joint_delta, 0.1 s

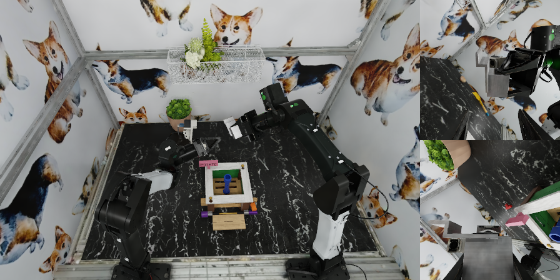R joints 20 110 119 -62 -36 83, 407 -46 295, 24 71 -66, -67 -37 -64, 46. L joints -19 103 52 65 47 -61, 392 29 270, 37 -92 15, -63 -13 77, 57. Camera -130 61 891, 64 -1 -76, -3 -100 -1

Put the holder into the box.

R509505484516477504454
